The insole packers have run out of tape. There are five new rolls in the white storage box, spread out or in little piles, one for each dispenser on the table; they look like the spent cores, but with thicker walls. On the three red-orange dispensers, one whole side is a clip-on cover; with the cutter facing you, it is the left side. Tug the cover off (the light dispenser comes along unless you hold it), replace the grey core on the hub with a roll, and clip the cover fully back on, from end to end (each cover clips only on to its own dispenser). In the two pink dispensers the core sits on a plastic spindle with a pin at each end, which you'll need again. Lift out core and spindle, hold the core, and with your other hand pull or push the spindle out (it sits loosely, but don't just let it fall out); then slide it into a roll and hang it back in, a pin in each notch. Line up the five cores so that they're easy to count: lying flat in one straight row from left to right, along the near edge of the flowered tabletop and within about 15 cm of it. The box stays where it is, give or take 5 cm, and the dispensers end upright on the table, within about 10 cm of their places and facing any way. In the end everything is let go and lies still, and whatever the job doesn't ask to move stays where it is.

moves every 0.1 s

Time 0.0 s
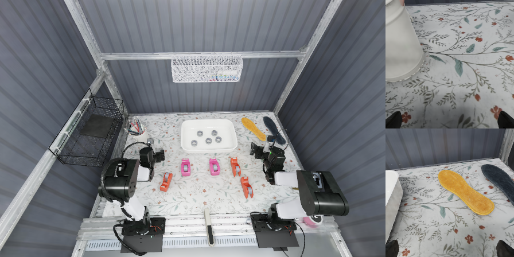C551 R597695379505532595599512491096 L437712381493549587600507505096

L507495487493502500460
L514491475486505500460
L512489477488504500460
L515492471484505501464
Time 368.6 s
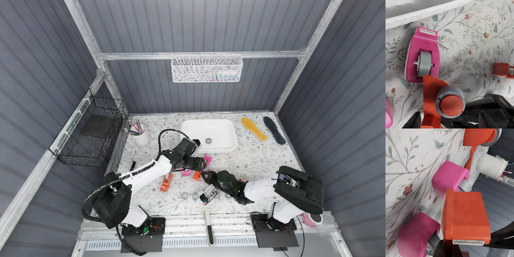C551 R507704338434544560449414506009 L509693344556579524579457457058

L501497500
L500497500
L500497500
L500497501
L500497500
L500497500
L500498500
L500497500
L500498500
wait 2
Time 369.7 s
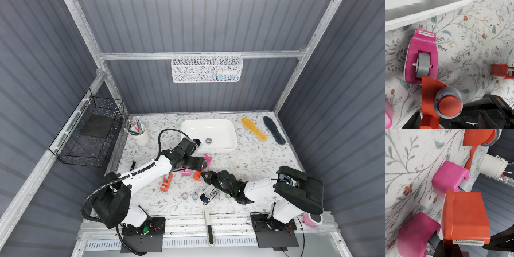C551 R507704338434544560449414506009 L509692344557579524579457456058

hold
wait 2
L501506499500500500491
L503510499501500500491
L503510499501499500494
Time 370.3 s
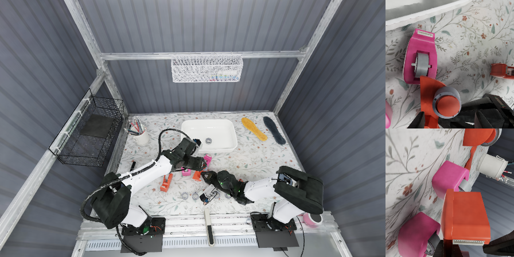C551 R507704338434544560449414506009 L510692343557578524578457456050

L504514499
L503518499
L502517500
L501519500
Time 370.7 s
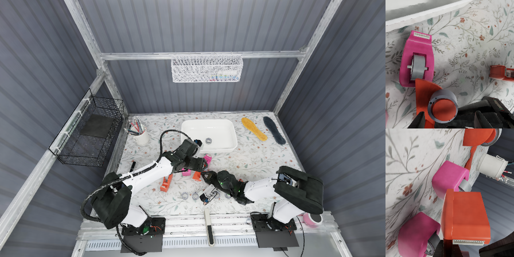C551 R507704338434544560449414506009 L511693343558577526578457455050

L502521500
L502523499497500502500
L502523499497500502500
L502523499498500502500
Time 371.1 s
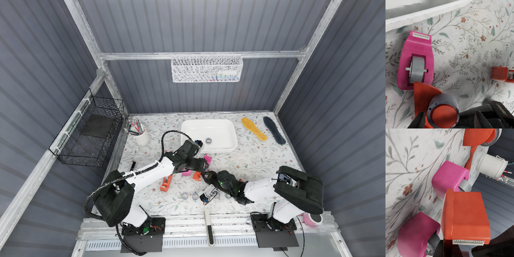C551 R507704338434544560449414506009 L513695344558578526578457455050

L501520498
L500518498
L499516498498499502500
L498516499498499502500
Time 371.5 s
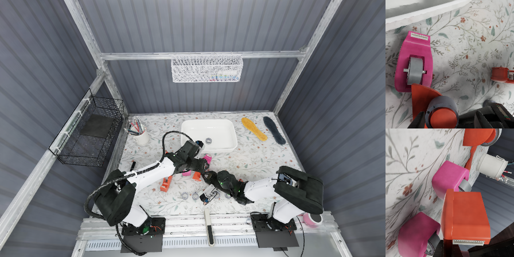C551 R507704338434544560449414506009 L513695344558577526578457455050

L498516498497500502500
L497516498497500502500
L497515498497500502500
R499497500 L497512497498500502500
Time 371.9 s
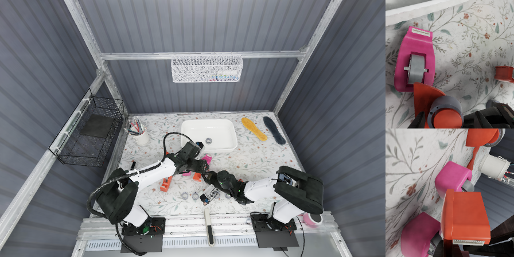C551 R508705337434545560448415507009 L513699343556579525579457456050

R498497500 L499505499
R498497500 L501498501
R499498500 L501496502
L501497501
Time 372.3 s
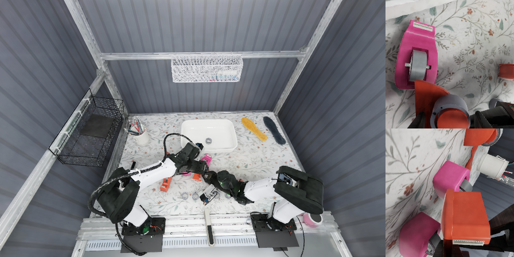C551 R507704338434544561449414507009 L513700343556579524579458456050

L501497501
L501497501
L501497501
L501497501
L500497501
L500497501
L501497501
L501497502
L500497503501499499500
L500497503
L501497502
L501497501
L501497501
L500497502
L500498501
L500498501
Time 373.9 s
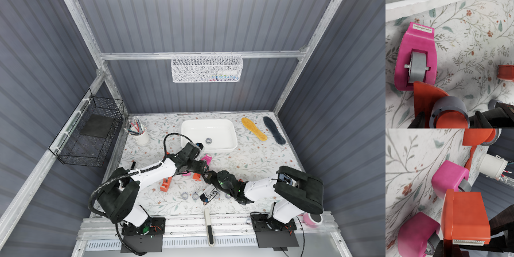C551 R507704338434544561449414506009 L513700343556579525579457456050

L500498501
hold
hold
hold
hold
